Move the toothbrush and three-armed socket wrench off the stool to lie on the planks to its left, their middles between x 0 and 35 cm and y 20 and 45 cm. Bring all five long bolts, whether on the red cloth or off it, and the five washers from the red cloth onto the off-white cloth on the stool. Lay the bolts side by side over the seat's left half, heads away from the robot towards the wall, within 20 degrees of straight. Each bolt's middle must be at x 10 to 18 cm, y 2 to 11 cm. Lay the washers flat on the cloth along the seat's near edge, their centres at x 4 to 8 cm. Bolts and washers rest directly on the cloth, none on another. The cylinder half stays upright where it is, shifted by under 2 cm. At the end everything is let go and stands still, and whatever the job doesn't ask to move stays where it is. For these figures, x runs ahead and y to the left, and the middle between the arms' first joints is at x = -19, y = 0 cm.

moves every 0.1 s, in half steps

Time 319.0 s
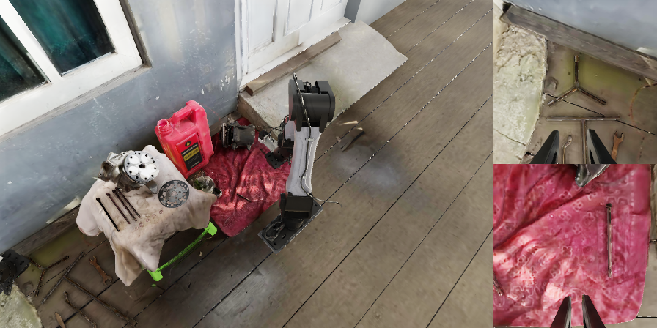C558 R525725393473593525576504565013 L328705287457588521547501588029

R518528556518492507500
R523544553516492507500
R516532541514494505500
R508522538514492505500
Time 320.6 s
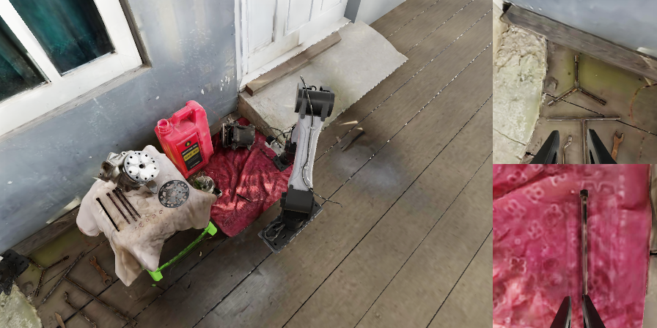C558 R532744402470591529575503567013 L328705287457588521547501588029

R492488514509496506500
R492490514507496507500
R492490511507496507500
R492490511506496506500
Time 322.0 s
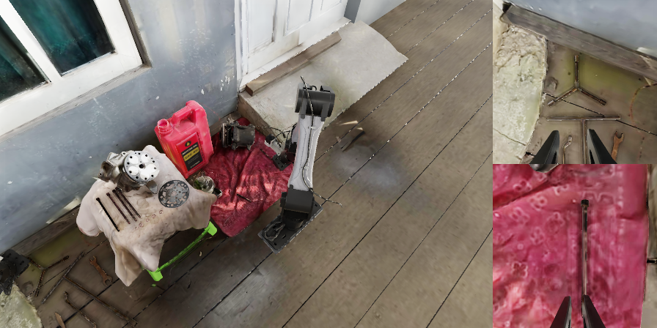C558 R531743404467589531573503568013 L328705287457588521547501588029

R499496504
R500496503
R500496503
R500496503
R500496503
R500496503
R500496503
R500496503
R501506504500500500510
R504514504500500500510
R504518504500500500506
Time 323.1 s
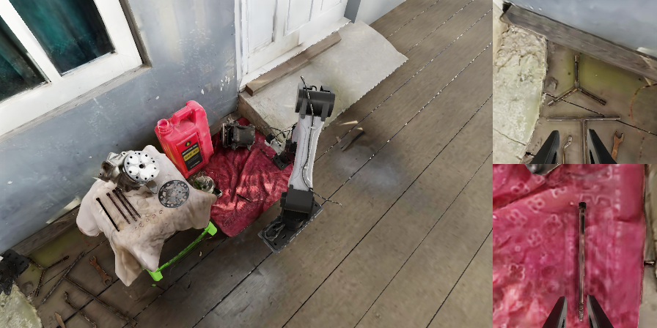C558 R532744405467589532573502568022 L328705287457588521547501588029

R503522500
R500522497
R499522499
R500522500
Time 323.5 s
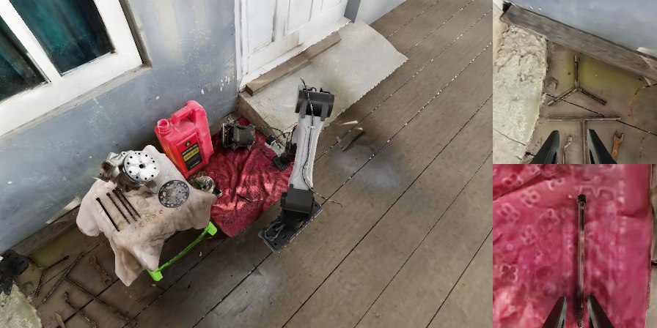C558 R532747404467589532573503568022 L328705287457588521547501588029

R499522499
R500516500
R500514497
R500514492
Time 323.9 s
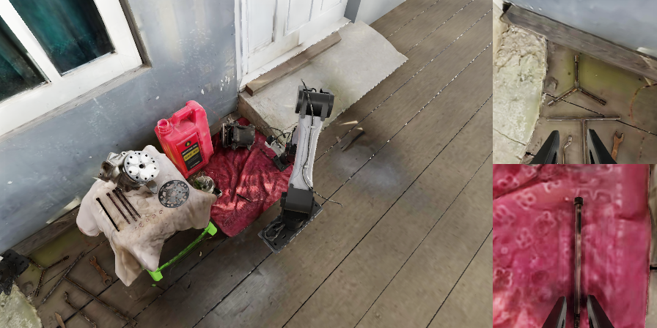C558 R532748406466588533573502568022 L328705287457588521547501588029

R500514489
R500514489
R500514489
R500514489
R500514489
R500514489
R500514489496502499478
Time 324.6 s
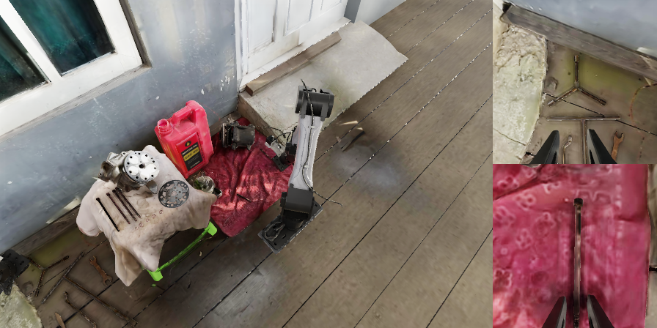C558 R532748406466588534573502569015 L328705287457588521547501588029

R500514489496502499478
R500514486494502497493
R503514486494502497500
R503514486494502497500
R503514486494502497500
R501514487494502497496
R503514486494502497496
R501514487494502497496
R501514484494502497496
R503514486494502497496
R503514486494502497496
R503514486494502497496
R503514486494502497496
R500506480491502497496
R498496473489502497496
R498478473489502497496
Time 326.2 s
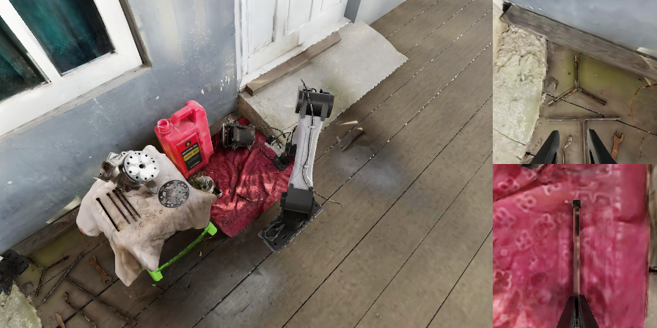C558 R532748406466588534573502569005 L328705287457588521547501588029

R498460473489502497496
R504440473491502497496
R512426481
R502410472499500496496
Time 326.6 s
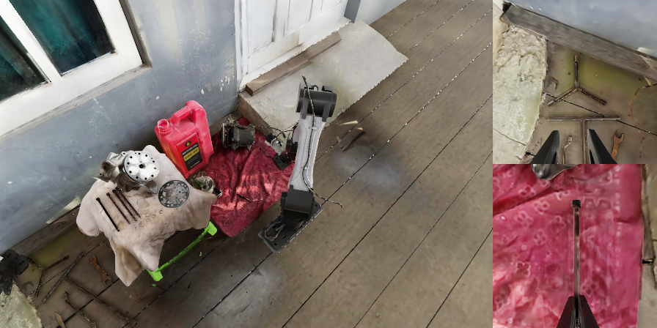C558 R532740404466588533573503569005 L328705287457588521547501588029

R491400458497498494496
R464392437494494494496
R445390433491492494496
R428392425489490495496
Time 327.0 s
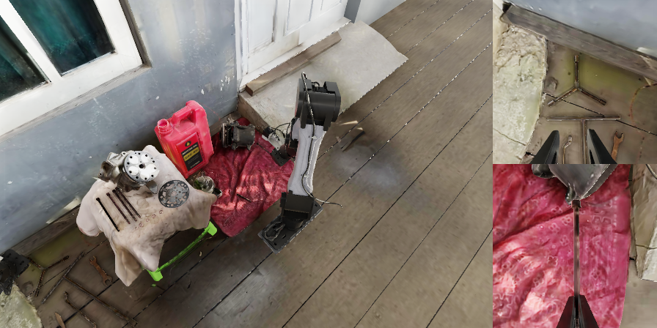C558 R526722398465587535569499572005 L328705287457588521547501588029

R424396418486492495496
R429400409482496493496
R434404405479500493496
R438408403477502492496
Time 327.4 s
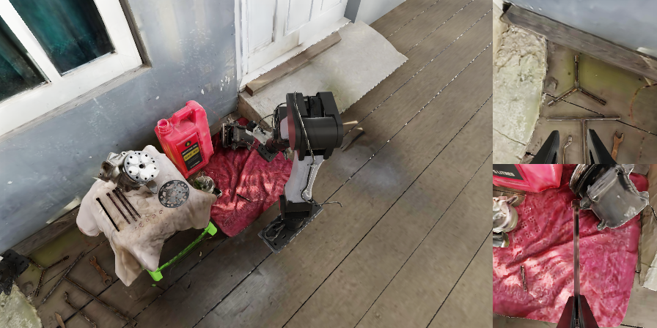C558 R514705392463587533562497578005 L328705287457588521547501588029

R442412399476504490496
R446414398476504490496
R449408406477504489496
R449400417483504489496
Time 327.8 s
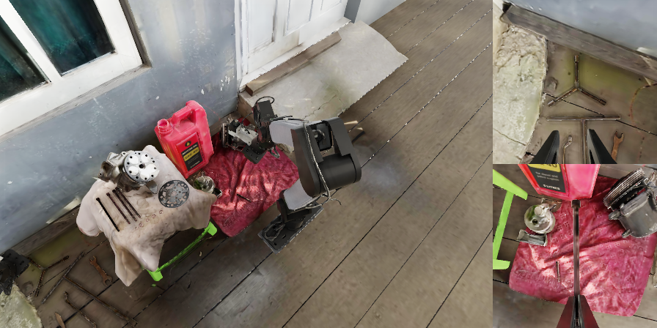C558 R501690379462589525556500583005 L328705287457588521547501588029

R449398417486504489496
R453404410487504487496
R459408404489504489496
R463414400491504489496
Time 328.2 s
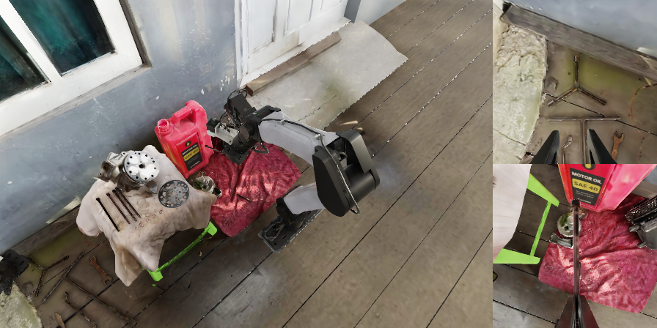C558 R486673365461591518547503588005 L328705287457588521547501588029

R466416397494502489496
R477432406497502492496
R489446417498504493496
R496458427503506494496
